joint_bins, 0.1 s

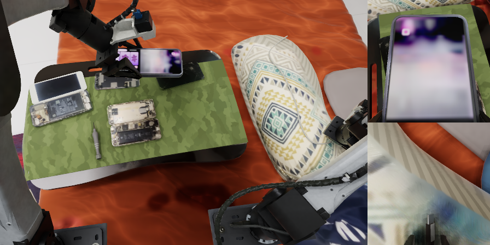R joints -60 140 60 17 -7 -13, 231 -576 -33, 32 -34 -89, -71 -70 1, 24. L joints -12 121 90 -53 41 81, 387 18 193, -6 -66 -75, -100 8 0, 80. Camera -14 -4 689, 42 -12 -90, -13 -99 7

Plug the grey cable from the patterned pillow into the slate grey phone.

128 128 128 129 127 128 0 128 128 128 128 128 128 107
